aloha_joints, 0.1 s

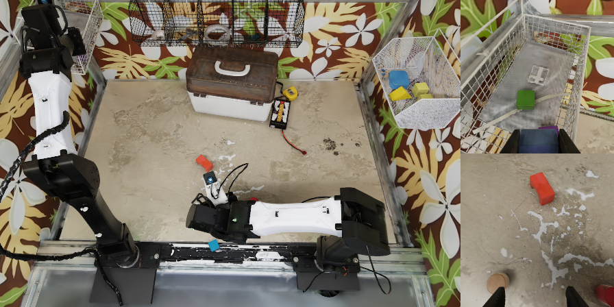R joints 82 90 60 -35 38 51, 146 30 129, 64 25 -73, 38 -92 2, 52. L joints 13 108 127 -42 -10 3, 517 454 411, 83 39 -40, 36 -92 -14, 29. Camera -134 -34 925, 48 3 -87, 2 -100 -2
[0.220, 1.886, 2.209, -0.728, -0.181, 0.059, 0.30, 1.430, 1.578, 1.054, -0.607, 0.666, 0.882, 0.54]

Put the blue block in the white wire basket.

[0.247, 1.976, 2.261, -0.406, -0.206, 0.089, 0.00, 1.483, 1.716, 1.076, -0.523, 0.650, 0.917, 0.56]
